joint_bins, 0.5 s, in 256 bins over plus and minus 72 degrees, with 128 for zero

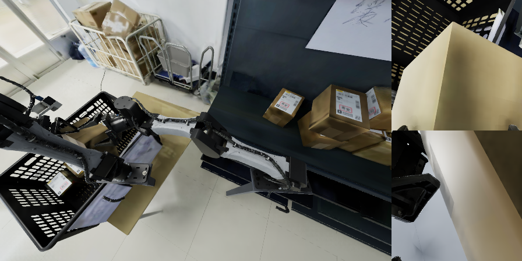R joints 72 172 150 23 -48 116, 104 410 140, -50 86 2, -38 -20 -90, 81. L joints 74 97 73 -83 22 73, 126 514 127, 29 -37 -88, 1 -92 39, 76. Camera -84 -4 552, 48 5 -88, 5 -100 -3

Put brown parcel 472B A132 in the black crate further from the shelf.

129 123 117 132 119 129 221 128 127 130 141 127 128 205
